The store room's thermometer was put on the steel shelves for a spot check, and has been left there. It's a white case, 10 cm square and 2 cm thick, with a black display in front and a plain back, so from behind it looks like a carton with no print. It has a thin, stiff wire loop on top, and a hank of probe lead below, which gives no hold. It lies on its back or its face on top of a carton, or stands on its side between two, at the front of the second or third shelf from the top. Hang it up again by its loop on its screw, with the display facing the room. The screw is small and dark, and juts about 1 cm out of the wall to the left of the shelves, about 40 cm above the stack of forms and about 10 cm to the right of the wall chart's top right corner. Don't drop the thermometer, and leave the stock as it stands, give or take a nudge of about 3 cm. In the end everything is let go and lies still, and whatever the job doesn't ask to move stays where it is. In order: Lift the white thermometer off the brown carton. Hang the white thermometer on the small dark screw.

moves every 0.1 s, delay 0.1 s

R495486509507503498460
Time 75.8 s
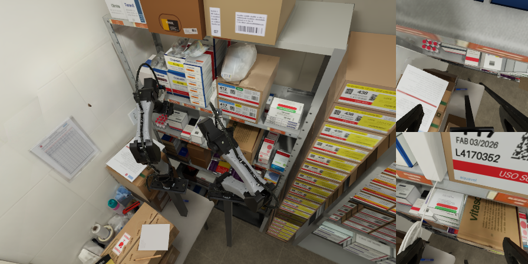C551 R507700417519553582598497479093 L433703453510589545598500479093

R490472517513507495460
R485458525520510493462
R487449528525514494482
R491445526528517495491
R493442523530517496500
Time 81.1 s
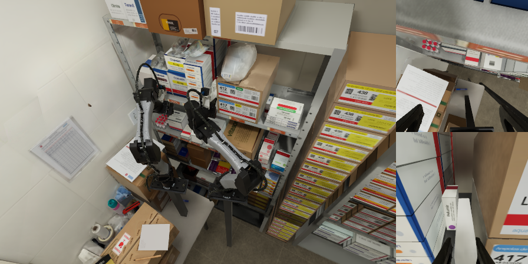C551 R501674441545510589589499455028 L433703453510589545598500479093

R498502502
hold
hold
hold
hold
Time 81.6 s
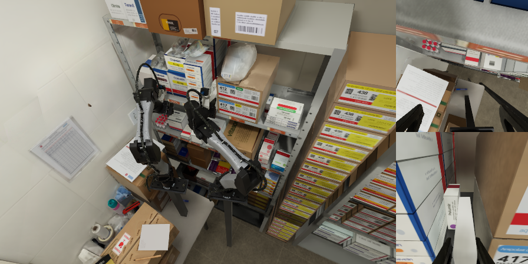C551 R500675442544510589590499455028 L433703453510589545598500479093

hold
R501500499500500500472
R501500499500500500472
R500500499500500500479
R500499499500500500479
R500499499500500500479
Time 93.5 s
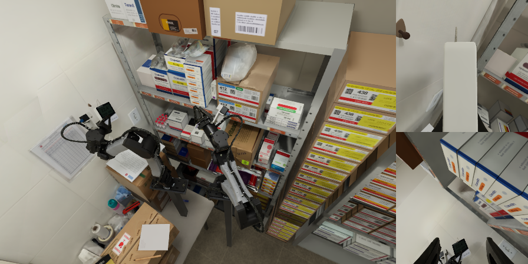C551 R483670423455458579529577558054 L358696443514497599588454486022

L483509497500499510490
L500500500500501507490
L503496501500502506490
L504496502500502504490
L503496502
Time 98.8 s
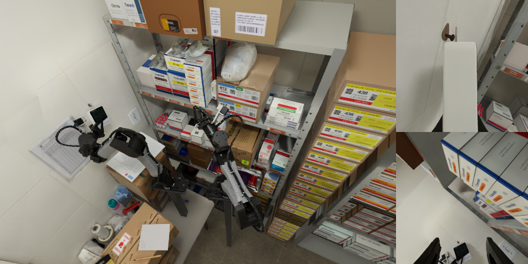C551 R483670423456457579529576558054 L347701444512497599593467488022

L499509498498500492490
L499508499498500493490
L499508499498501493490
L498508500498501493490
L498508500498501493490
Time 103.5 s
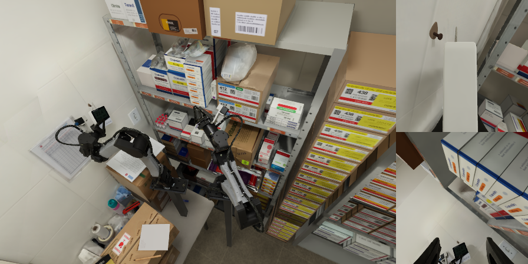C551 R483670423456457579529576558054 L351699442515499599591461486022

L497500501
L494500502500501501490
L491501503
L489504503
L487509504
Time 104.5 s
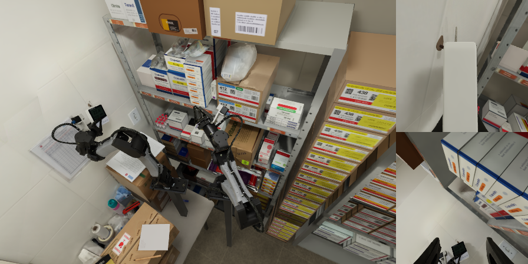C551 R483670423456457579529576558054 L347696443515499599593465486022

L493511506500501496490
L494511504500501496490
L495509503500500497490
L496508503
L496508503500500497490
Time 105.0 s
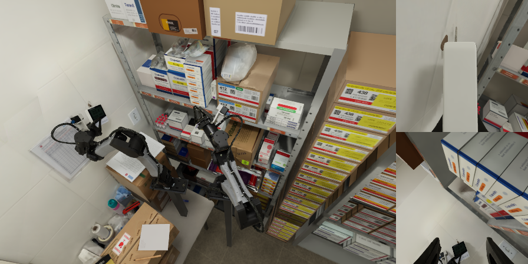C551 R483670423456457579529576558054 L346697444516499599592465485022

L496508502500500497490
L497506502500500496490
L497505501500499496490
L497503501500499495490
L500500500500500500490
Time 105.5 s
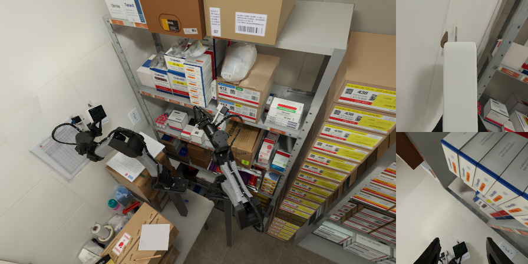C551 R483670423456457579529576558054 L346698444517499599593466484022

hold
hold
hold
L499503499
L498506498
L498508497500499500490
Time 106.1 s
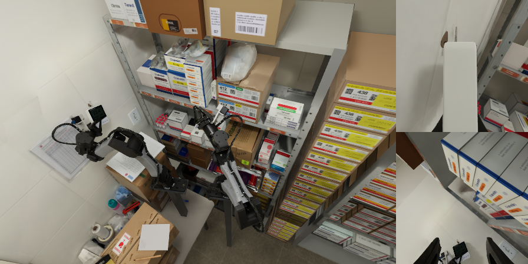C551 R483670423456457579529576558054 L346699444517499599593466484022

L497510496500498500490
L498508496
L498510495
L497511495500497500490
L497514494
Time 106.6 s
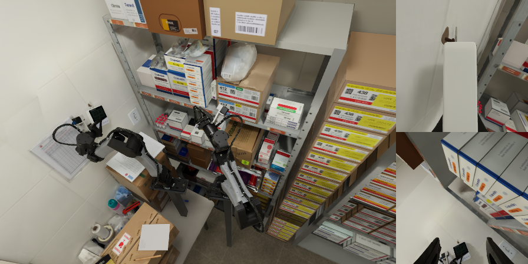C551 R483670423456457579529576558054 L346700444517499599593468484022

L496516493500497499490
L497514493500497498490
L497512494499498497490
L496510495499498497490
L496509495499498496490
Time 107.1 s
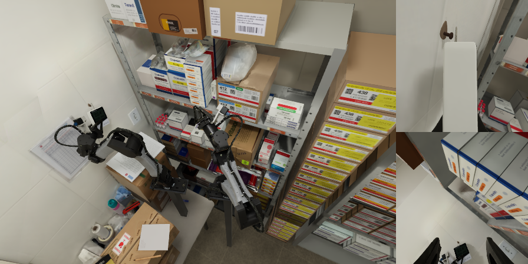C551 R483670423456457579529576558054 L346702444516499599595471484022

L496509495499498496490
L497509495499498495490
L497508495499498494490
L498507496499499493490
L498505498499499494490
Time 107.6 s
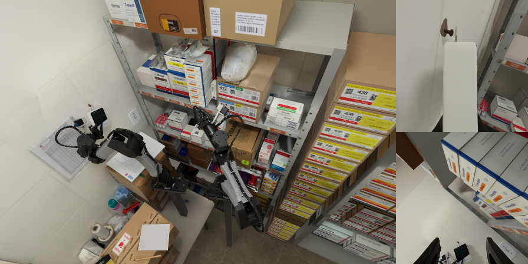C551 R483670423456457579529576558054 L345703443515499599595474485022

L498505499499499494490
L498505499499499494490
L497504499499499494490
L497504499499499495490
L497505500500499495490
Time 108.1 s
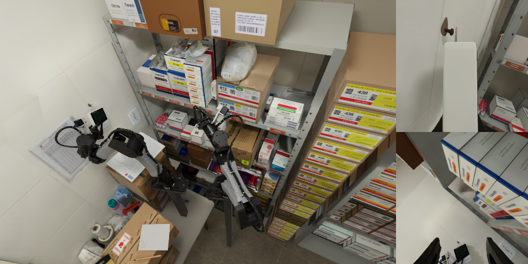C551 R483670423456457579529576558054 L346703443515499599595472486022

L497505500500499495490
L497505499500499495490
L497505499500499496490
L496505500500499496490
L496505500
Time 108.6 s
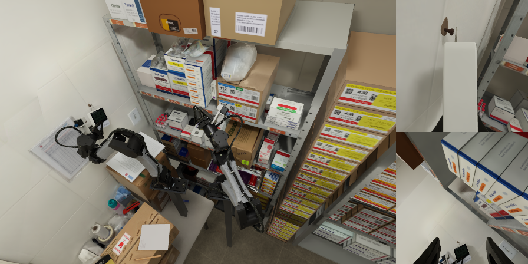C551 R483670423456457579529576558054 L346702443515499599594471486022

L496505500
L496505500
L496505500
L502500499500500498490
L509494498
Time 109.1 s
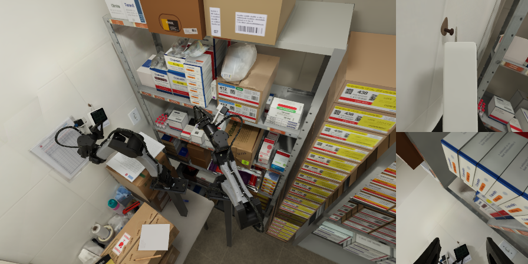C551 R483670423456457579529576558054 L346702443515499599594470485022

L511491499
L512488500
L510489500
L508490500500502504490
L507490501500502506490
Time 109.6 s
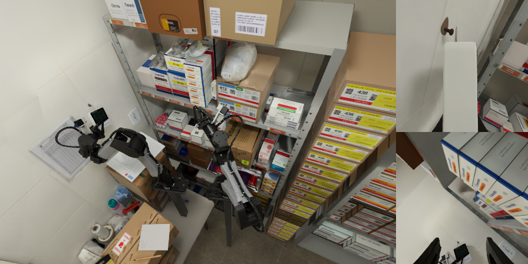C551 R483670423456457579529576558054 L348702443514498599592463487022

L507490501500502507490
L507491501500502507490
L507490500500502507490
L506491501500502507490
L506491501501502507490
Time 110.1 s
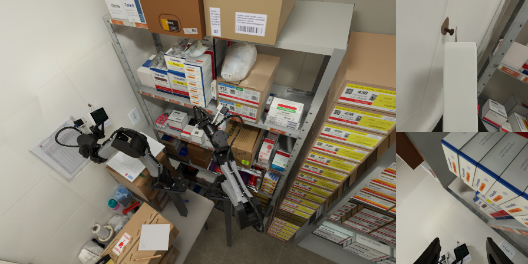C551 R483670423456457579529576558054 L348702442514499599592462487022

L506491501501502507490
L505492501501502507490
L505492501501502507490
L504493500501501507490
L503494500501501506490
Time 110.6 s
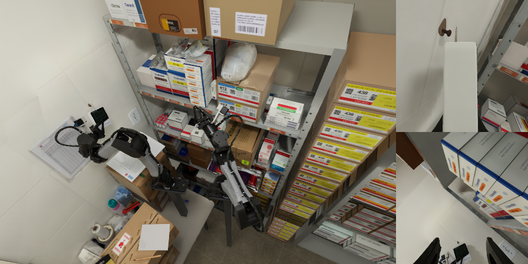C551 R483670423456457579529576558055 L349701442514499599592463486022

L501496500500500504490
L501498500
hold
hold
hold
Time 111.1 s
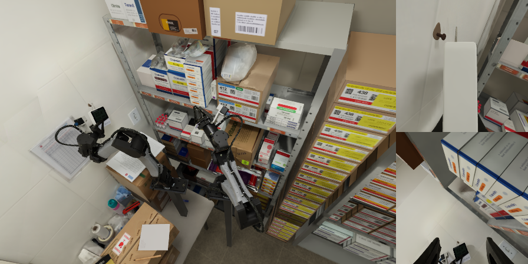C551 R483670423456457579529576558055 L349700442515499599593467486022

hold
hold
hold
hold
hold
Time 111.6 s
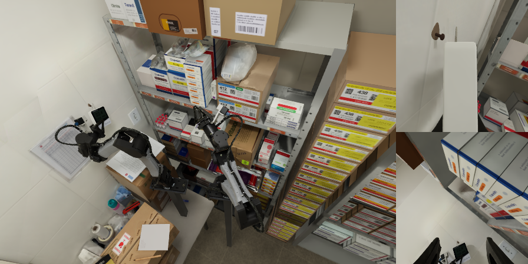C551 R483670423456457579529576558055 L349700442515499599593467486022

hold
hold
L497499501
L495500502
L492501504500501501490
L490503504
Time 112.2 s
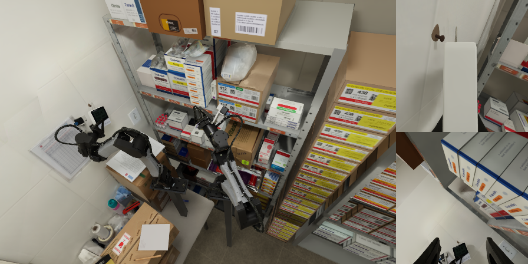C551 R483670423456457579529576558055 L349699442515499599594468486022

L489506505
L489511506
L489512507500501497490
L490511507500501497490
L491510506500500497490
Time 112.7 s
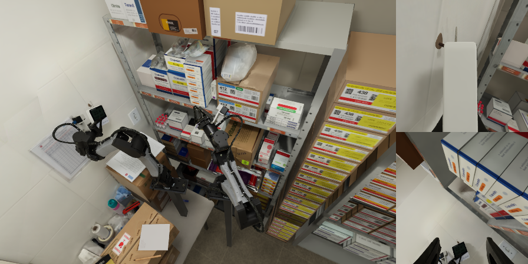C551 R483670423456457579529576558055 L347698443515499599594471485022

L493508504
L495506503
L495506503
L495506503
L495506503
L495506503
L496505502
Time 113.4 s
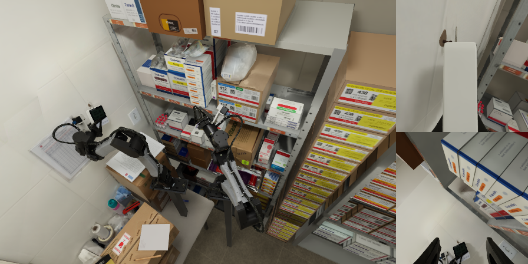C551 R483670423456457579529576558055 L346699444516499599594469485022

L497502501
L498501501
L498501500
L498501500
L498501500
hold
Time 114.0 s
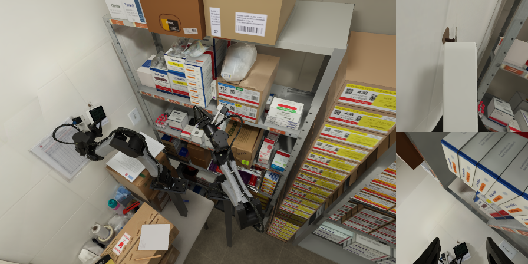C551 R483670423456457579529576558055 L345700444516499599594470485022

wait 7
L498503499
L497505497499499497490
L497506497499499497490
L497508496499498496490
L498510496499498495490
L499513495499498494490
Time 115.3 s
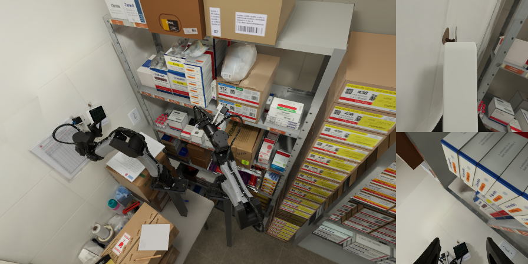C551 R483670423456457579529576558055 L345700444516499599595471485022

L501515493499498492490
L501515493499498492490
L501515493499498492490
L500513495499498492490
L499513495499499493490
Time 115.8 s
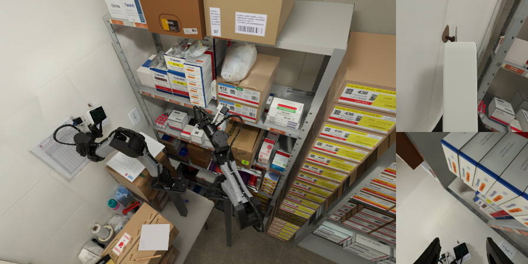C551 R483670423456457579529576558055 L345701444515499599594471485022

L499513495498499493490
L499513495498499494490
L499512496498499494490
L499511497498499493490
L500510498498500492490
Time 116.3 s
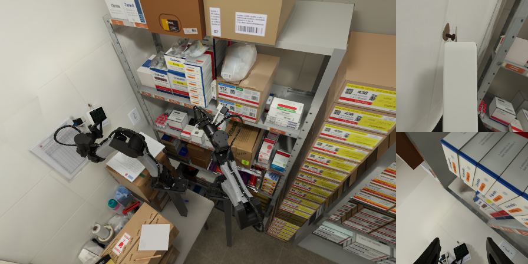C551 R483670423456457579529576558055 L345701443514499599595471486022

L499510498499500492490
L499510498499500493490
L499510498499500493490
L499509498499500493490
L498509499499500494490
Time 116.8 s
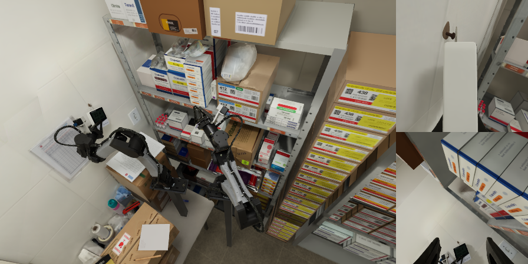C551 R483670423456457579529576558055 L346701443514499599594470486022

L498508499499500494490
L498508499499500495490
L498508499499500495490
L502499503499501498490
L507490506500502501490
L507489506
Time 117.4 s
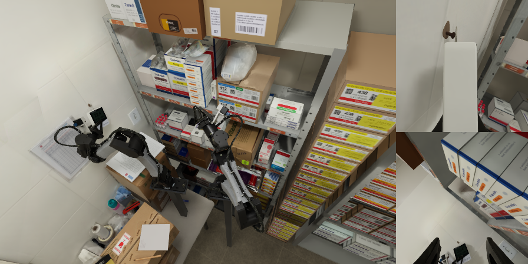C551 R483670423456457579529576558055 L346702443514499599594469486022

L506488505
L504490504
L504491504
L503492504
L502493504
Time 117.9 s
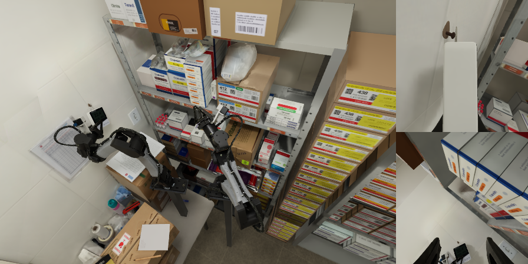C551 R483670423456457579529576558055 L346701443514499599594468487022

L501493505
L500494505
L499494505
L498494506
L497494507
L496494507
L497495507
L497495507
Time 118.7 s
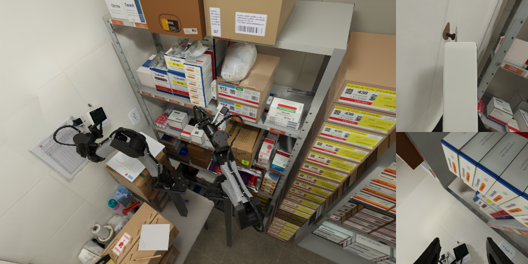C551 R483670423456457579529576558055 L345701443514499599594468486022

L500494506
L500494506
L500494506
L500494506
L500494506
L500494506
L499496505500501501490
L499498503
L498501501500500499490
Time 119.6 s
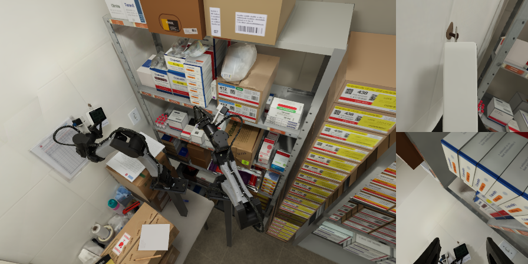C551 R483670423456457579529576558055 L345701443514499599594468486022

L498503499
L498503500
L499505499500500497490
L500508498500499496490
L500508498499499496490
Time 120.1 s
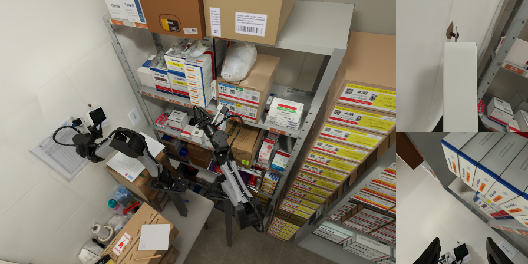C551 R483670423456457579529576558055 L345702443514499599594468486022

L500509498499499496490
L501511497499499495490
L501511497499499495490
L501511497499500495490
L500511496499500495490
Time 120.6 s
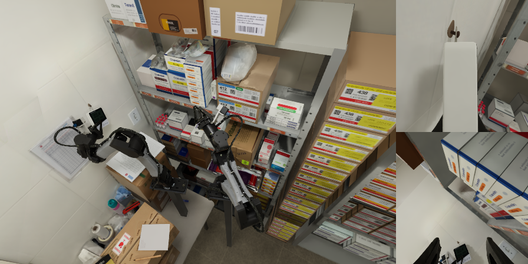C551 R483670423456457579529576558055 L345702443513499599594468488022

L500511496499501495490
L500510496499501495490
L500510496498501496490
L500510496498501496490
L500511496498501496490
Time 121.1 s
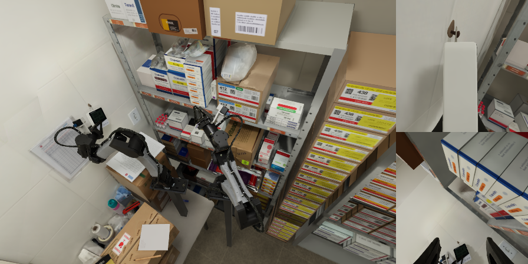C551 R483670423456457579529576558055 L345702443512498599594467488022

L500511496498501496490
L500510496498501496490
L500510496498501495490
L500510496498501495490
L500510496498501495490
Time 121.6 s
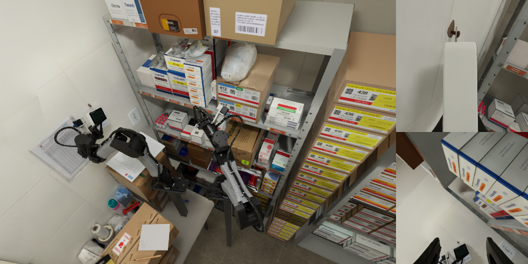C551 R483670423456457579529576558055 L345702443512498599594468488022

L500510496498501495490
L500510496498501495527
L500510496498501495527
L500510496499501496523
L505499499500503505500
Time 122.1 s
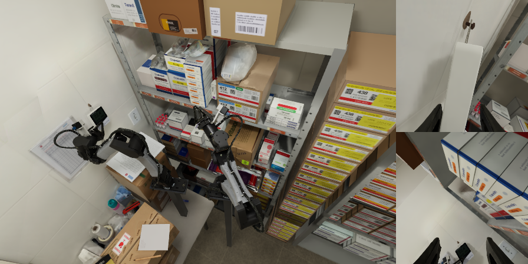C551 R483670423456457579529576558055 L343706442510499600590456491047

L509491501501504510500
L509490501501504511500
L503491500502502514500
L497492499502499517500
L490494496503496517500
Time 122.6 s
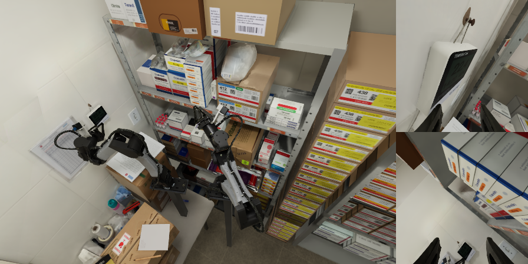C551 R483670423456457579529576558055 L344706441511499599592461490048

L485496493503494515500
L480496487502492513500
L479495484502490511500
L479493481502489509500
L480494481502489507500
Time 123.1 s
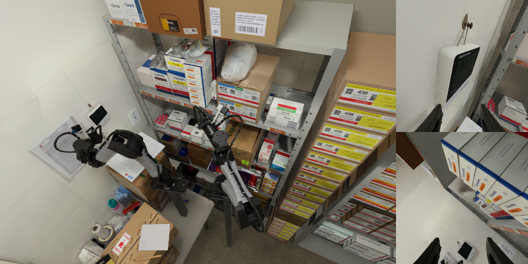C551 R483670423456457579529576558055 L340706437505499600597475495048

L485494474502486506500
L490495471502484505500
L495495475502486504500
L501492479502487505500
L503491483502489505500
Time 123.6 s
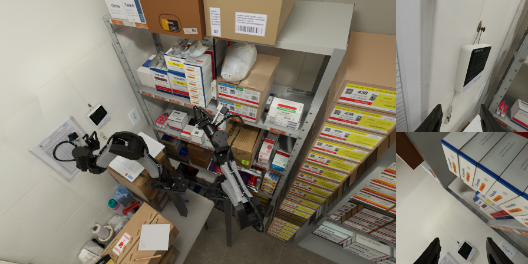C551 R483670423456457579529576558055 L336707427489497599597477510048

L504493483501489504500
L503492485501490504500
L502492487501491504500
L501494489501492503500
L500496489501493502500
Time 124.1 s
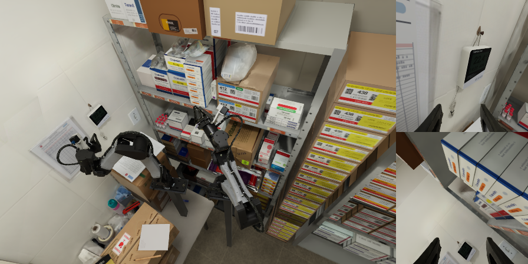C551 R483670423456457579529576558055 L338706422480496598596479519048

L501495489501493502500
L502494490501493502500
L502493493501494503500
L501493495500496503500
L499494497500497503500
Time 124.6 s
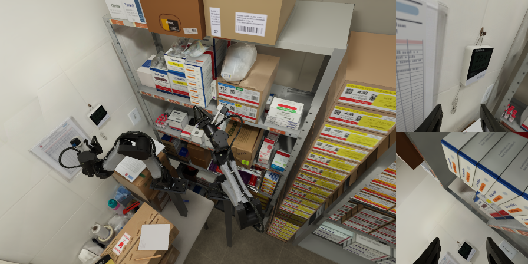C551 R483670423456457579529576558055 L339706419474496597595479524048

L499495497500497502500
L499495498500497502500
L499495498500497502500
L499496498
L499498499
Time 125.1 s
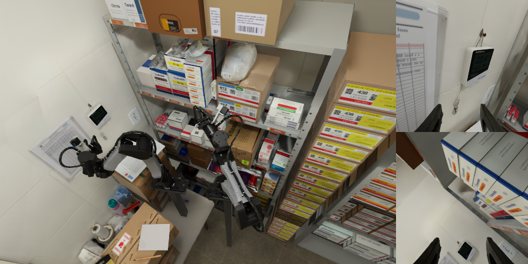C551 R483670423456457579529576558055 L339705418473495596595481526048

hold
hold
hold
hold
hold
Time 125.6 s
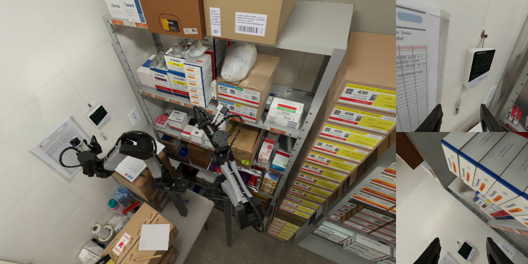C551 R483670423456457579529576558055 L338705418471495596594481527048

hold
hold
hold
hold
hold
